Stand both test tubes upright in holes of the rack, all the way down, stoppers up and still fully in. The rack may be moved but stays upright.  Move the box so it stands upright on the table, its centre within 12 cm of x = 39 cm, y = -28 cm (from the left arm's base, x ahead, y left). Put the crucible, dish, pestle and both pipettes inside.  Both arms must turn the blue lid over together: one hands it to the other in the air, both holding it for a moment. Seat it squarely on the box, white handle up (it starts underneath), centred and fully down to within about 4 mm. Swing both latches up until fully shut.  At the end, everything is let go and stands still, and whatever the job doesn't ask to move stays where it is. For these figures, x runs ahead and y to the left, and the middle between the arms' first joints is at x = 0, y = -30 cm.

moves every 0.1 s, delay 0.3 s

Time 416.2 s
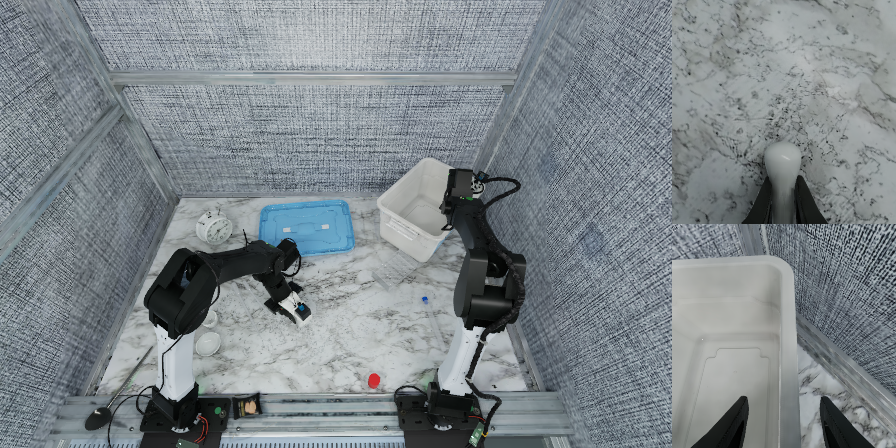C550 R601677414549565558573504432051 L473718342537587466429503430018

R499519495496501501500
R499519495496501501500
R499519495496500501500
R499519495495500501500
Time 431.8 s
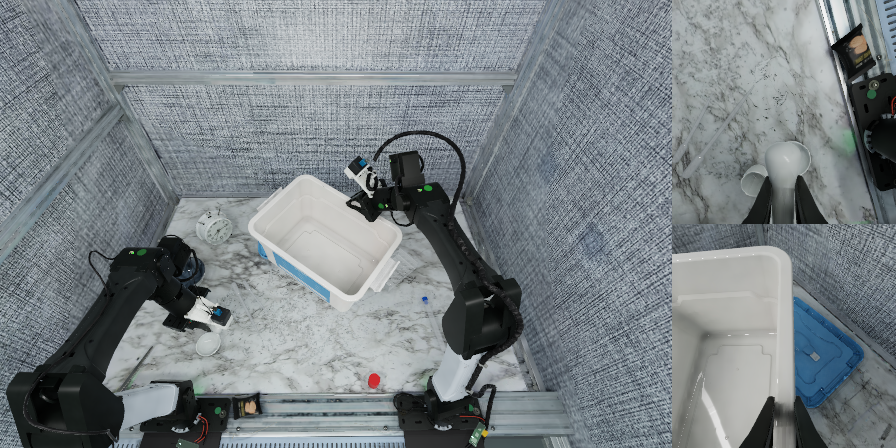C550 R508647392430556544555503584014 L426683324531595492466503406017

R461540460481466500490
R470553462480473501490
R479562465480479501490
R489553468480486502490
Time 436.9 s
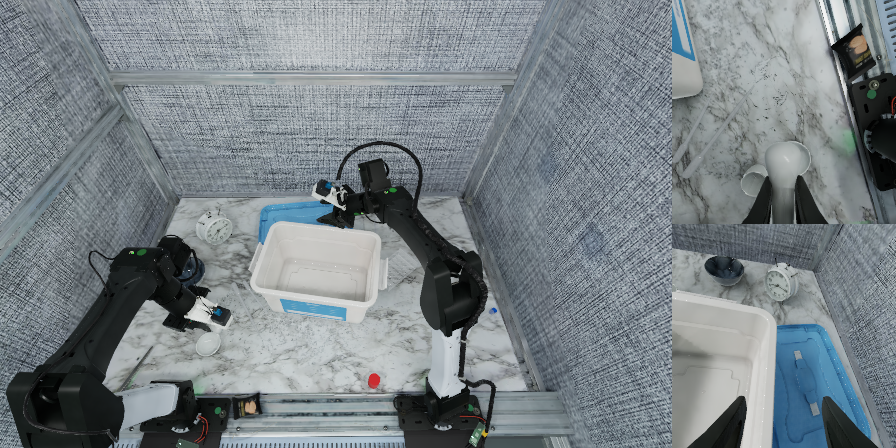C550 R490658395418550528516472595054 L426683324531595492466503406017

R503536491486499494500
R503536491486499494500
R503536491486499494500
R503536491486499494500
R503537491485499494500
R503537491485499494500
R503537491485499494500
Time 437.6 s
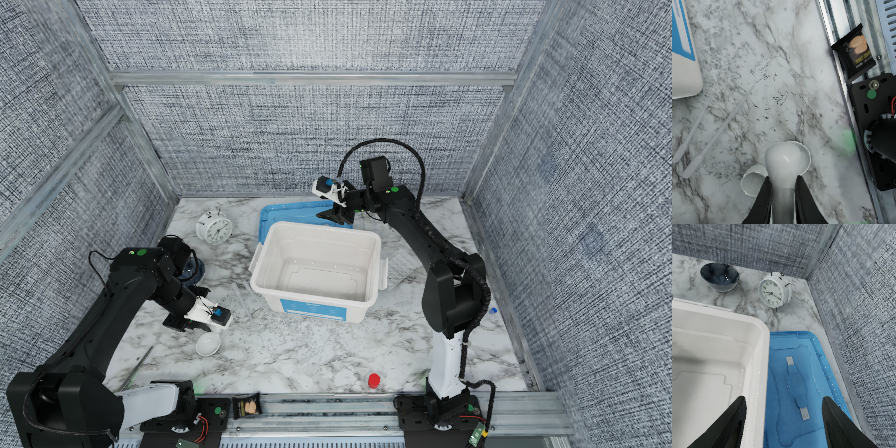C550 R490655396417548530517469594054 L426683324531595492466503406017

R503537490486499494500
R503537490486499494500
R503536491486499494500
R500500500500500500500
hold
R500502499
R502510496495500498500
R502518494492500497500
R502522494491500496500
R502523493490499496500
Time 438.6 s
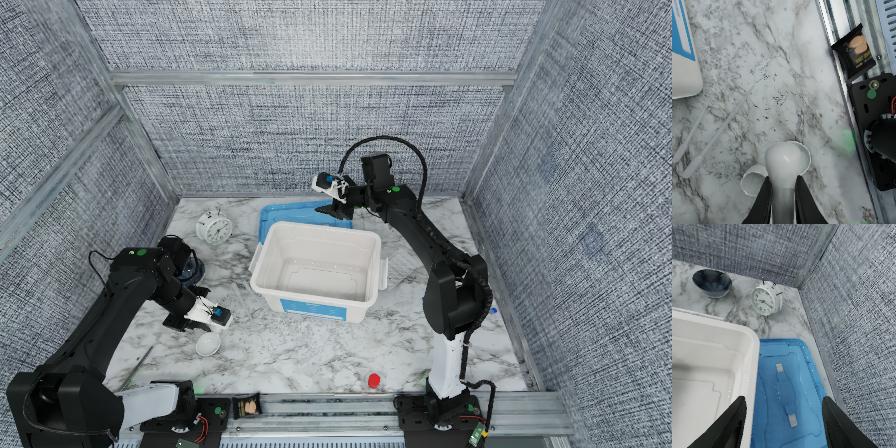C550 R489650397416542534518462591054 L426683324531595492466503406017

R503524493490499495500
R503524493490499495500
R507523492489501495500
R519518492488505495500
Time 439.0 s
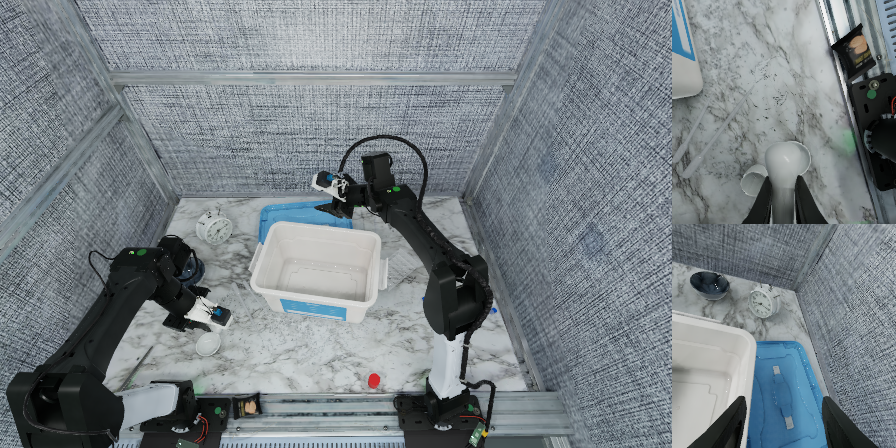C550 R489649398416541535518461590054 L426683324531595492466503406017

R537512490486511495500
R559508486483518495500
R580510481478526495500
R592514474475531496500
R597521464472536498500
R599528454470539500500
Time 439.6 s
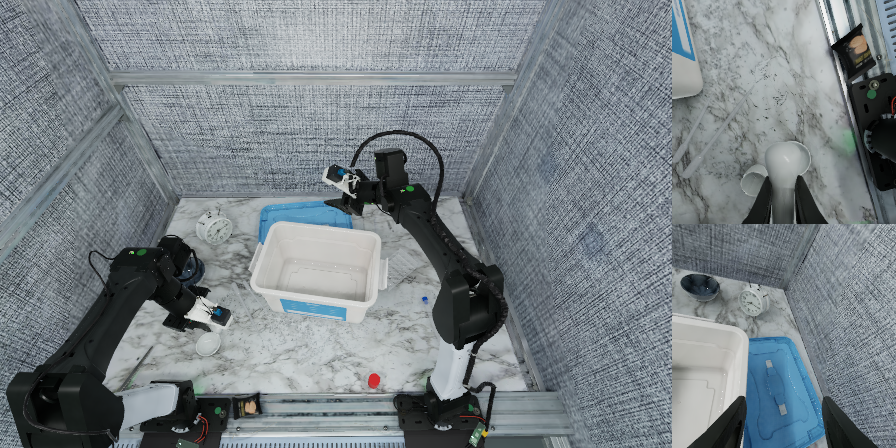C550 R499642396420540544529461587054 L426683324531595492466503406017

R597536445469542502500
R593543437468543504500
R585551431469544506500
R576558429469543509500
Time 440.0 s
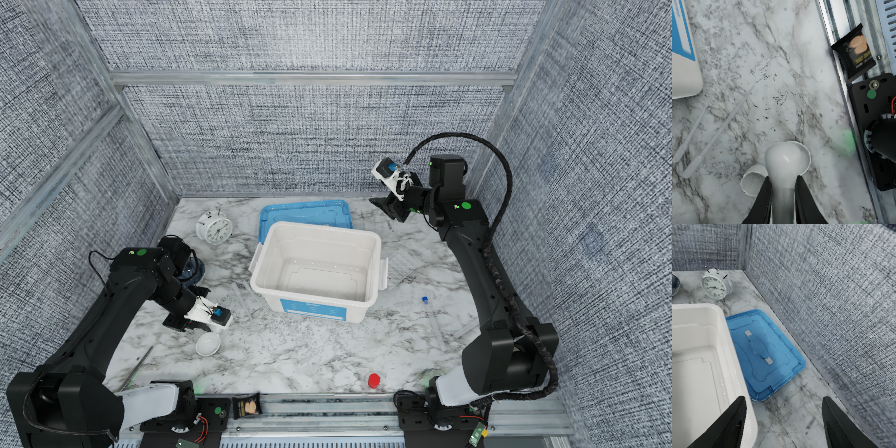C550 R530633386439542567560469574054 L426683324531595492466503406017

R565564429470542510500
R554567433472539511500
R543568439474535512500
R534566447475530512500
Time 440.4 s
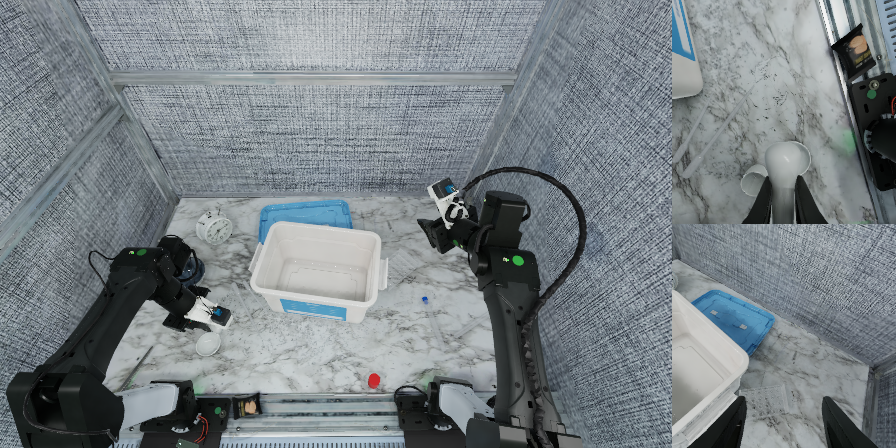C550 R557634366470545584589481542054 L426683324531595492466503406017

R525561458477524511500
R516554471478516509500
R508549482479509508500
R504543488481505507500
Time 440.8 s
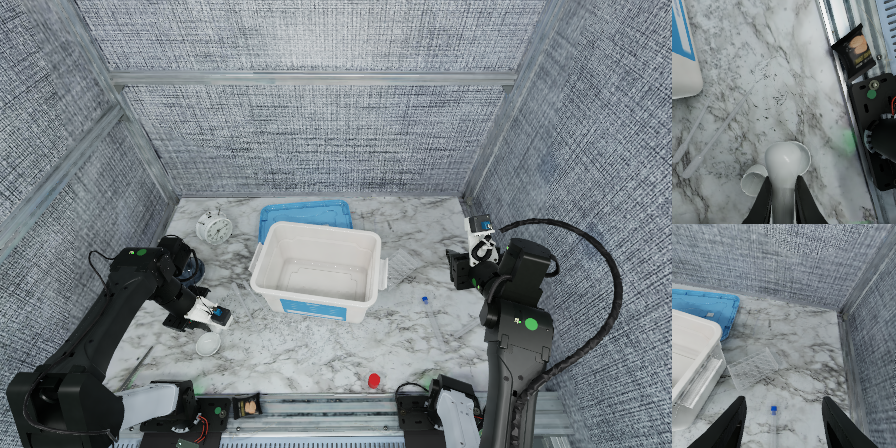C550 R570640348497548588599490509054 L426683324531595492466503406017

R502540491482503506500
R502539491482502505500
R501538492483502505500
R501538492483501505500
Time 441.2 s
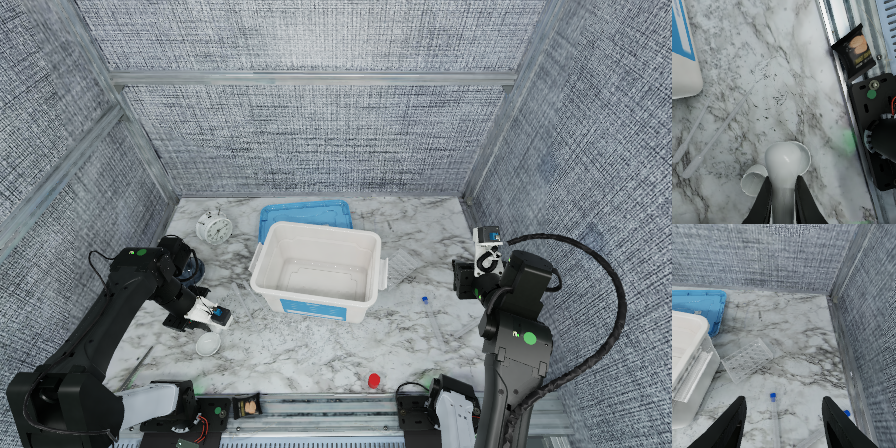C550 R572644344503551586600494500054 L426683324531595492466503406017

R501538492483501505500
R500538492483501505500
R500537492483501505500
R500537492483501505500
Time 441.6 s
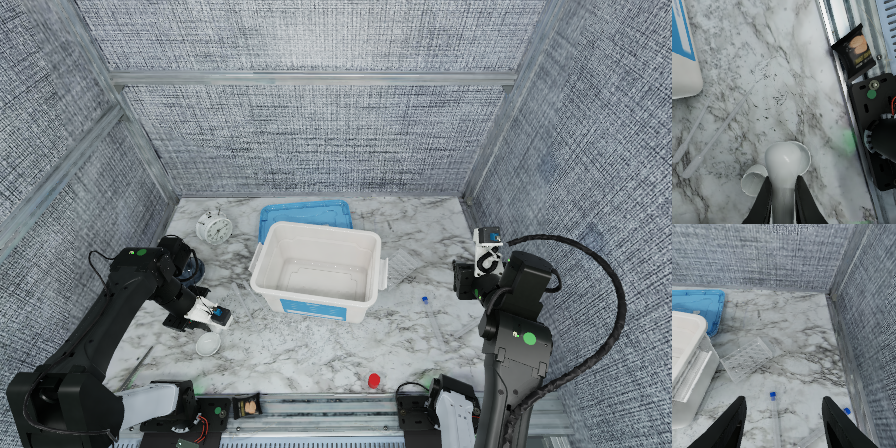C550 R573644344504551586600494499054 L426683324531595492466503406017

R500537492483500505500
R500537492483500505500
R499537492483500505500
R499537493483500505500
R498537493483500505500
R499537493483500505500
R499537493483500505500
R500500500500500500500
hold
R501502500
R501514502493500502500
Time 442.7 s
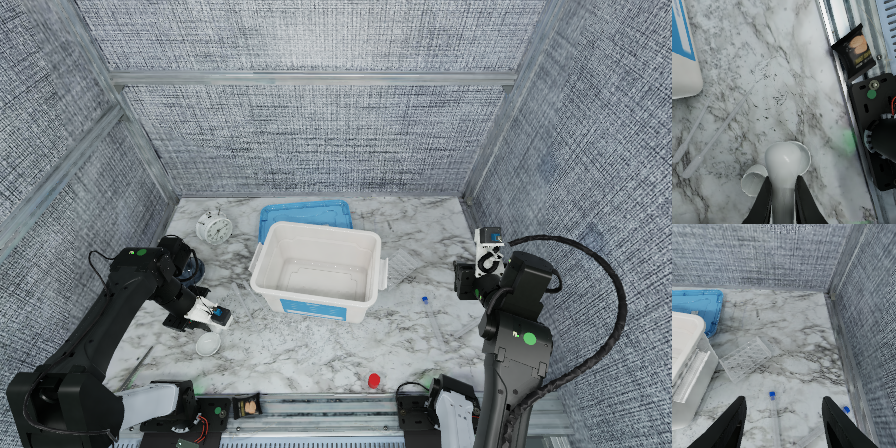C550 R573644344504551586600494498054 L426683324531595492466503406017

R501521502490500503500
R501522502489499503500
R501522501489500503500
R501523501489500503500
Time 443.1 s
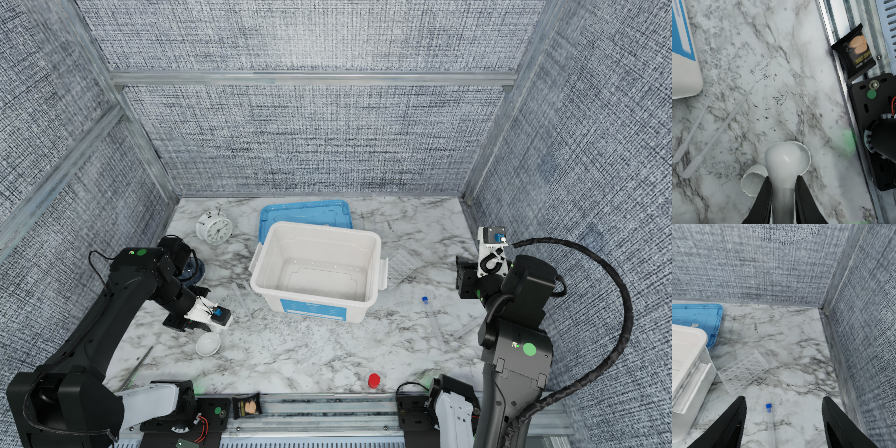C550 R573639343506543590600492497054 L426683324531595492466503406017

R501523501489499503500 L513489503501499497490
R501523501489500503500 L526479506503498495490
R501523501489499503500 L542467511503497492490
R500523501489499503500 L552462513502494490490
R501523501489499503500 L551467515498491490490
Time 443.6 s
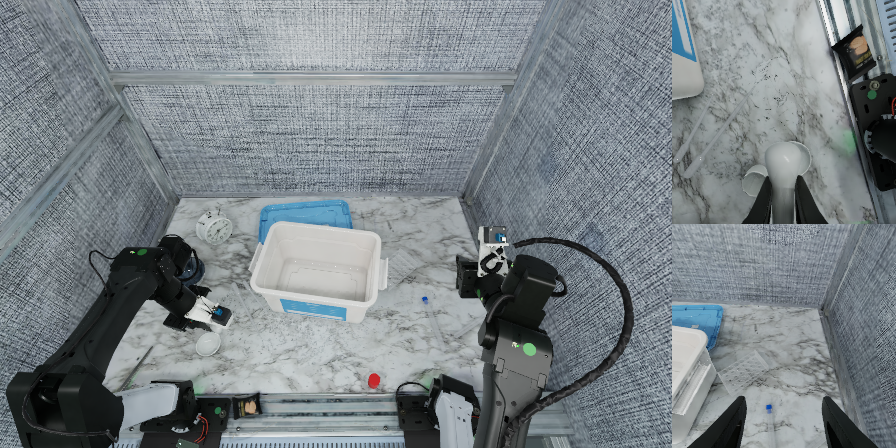C550 R573639344506543590600492497054 L427682324531595493466504406017

R500523501489499503500 L546476516494489491490
R500523501489499503500 L542483518492488491490
R500524501489499503500 L541487522491488492490
R501524501489499503500 L542488525491489491490
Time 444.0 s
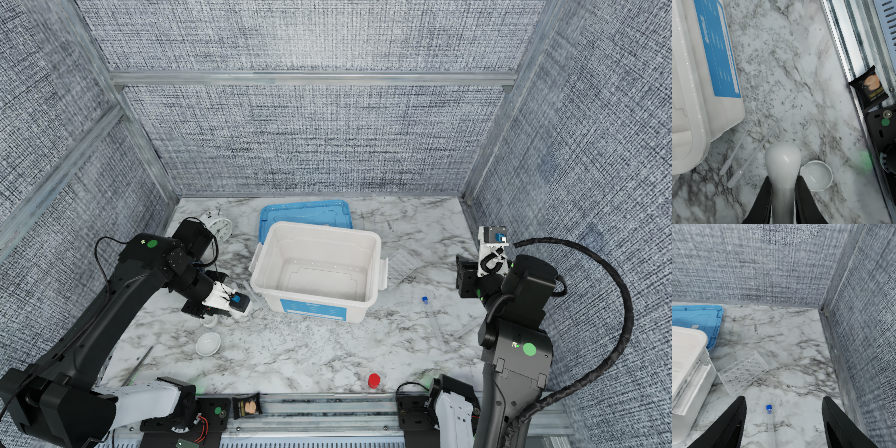C550 R573638344506543590600492497054 L442671328538592498466512407017

R501524501489499503500 L543490528490489491490
R500524501488499503500 L542495529488490491490
R500524501488499503500 L542498530486490492490
R500524501488499503500 L539501529486490492490
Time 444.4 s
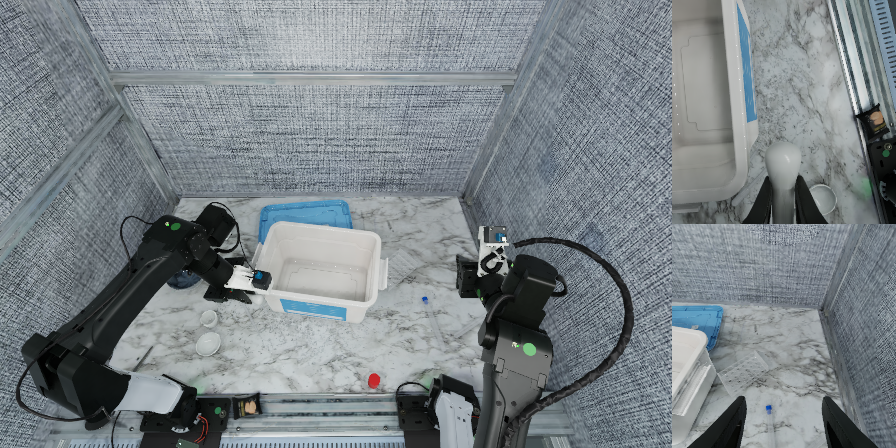C550 R573638344506542590600492497054 L454667334543590494476505403017

R501524501488500503500 L539504528486491492490
R501524501488500503500 L539506526485492492490
R501523500489500503500 L539505525486493492490
R500521498490500503500 L540512520488496493490
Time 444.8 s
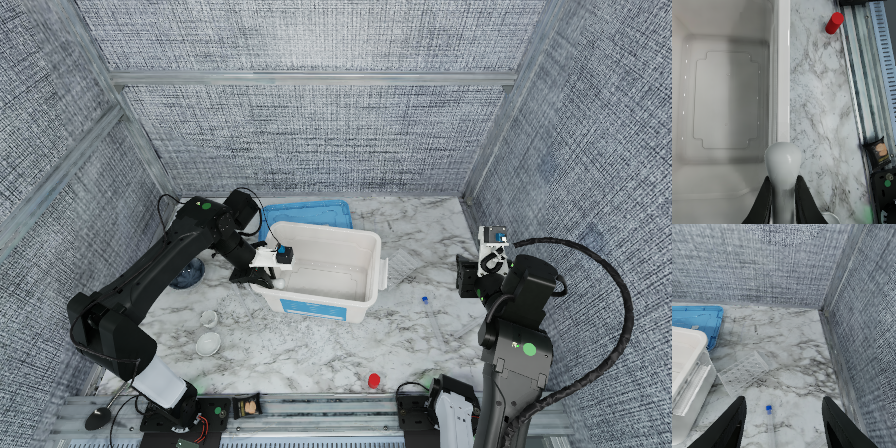C550 R573638344506543590600492497054 L465667344548586487485493401017

R500520498490500502500 L540517515490498495490
R500520498490500502500 L541519512492500495490
R500520498490500502500 L540524509496503496490
R500520498490500502500 L538528505499505497490
